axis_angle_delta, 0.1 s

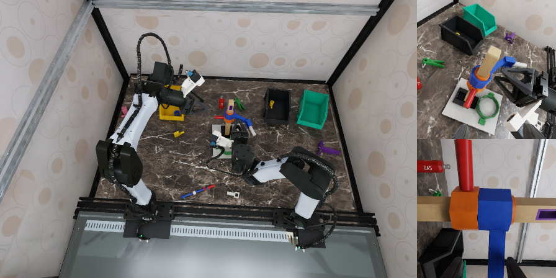R 337 -45 178, 100 1 -2, 2 1 100, 40. L 351 99 288, 15 -86 -49, -87 -35 34, 51. Camera -156 48 978, 46 3 -89, 5 -100 0

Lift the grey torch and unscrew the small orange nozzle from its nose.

right position: -2.6 -0.7 1.8; rotation: -0.62 0.14 -0.77 2.5; gripper: 4.0
left rotation: -0.61 0.58 -0.55 0.1; gripper: 5.1
